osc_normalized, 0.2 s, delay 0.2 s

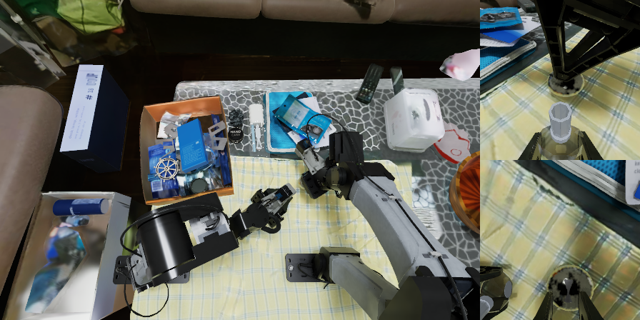R 236 -208 43, 25 17 -95, 49 -87 -2, 24. L 197 -142 18, 54 -76 -35, -82 -58 0, 34. Camera 51 -5 698, 36 -1 -93, -1 -100 0

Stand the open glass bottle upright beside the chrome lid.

[-0.046, 0.001, -0.064, -0.002, 0.035, 0.000, 0.49, 0.007, -0.008, 0.061, -0.046, -0.022, 0.005, 1.00]
